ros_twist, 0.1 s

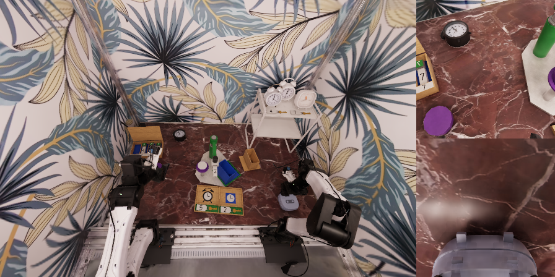R 188 -391 54, 0 0 -100, 5 -100 0, 61. L 259 263 250, 77 -28 -57, -35 -94 -1, 60. Camera -94 68 887, 62 -3 -79, -1 -100 3

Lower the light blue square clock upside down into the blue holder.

right_twist: {linear: {x: 0.000, y: 0.000, z: 0.000}, angular: {x: 0.00, y: 0.00, z: 0.00}}
right_gripper: {position: 0.058}
left_twist: {linear: {x: 0.000, y: 0.000, z: 0.000}, angular: {x: 0.00, y: 0.00, z: 0.00}}
left_gripper: {position: 0.060}
